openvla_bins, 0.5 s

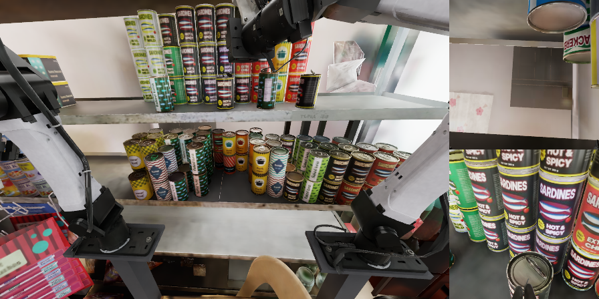R 19 -226 384, -42 -19 89, 90 -22 38, 0. L -550 2 445, 11 11 99, -99 3 11, 92. Camera 407, -3 -89 -46

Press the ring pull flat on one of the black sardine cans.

128 129 128 128 128 128 0 128 128 128 128 128 128 255
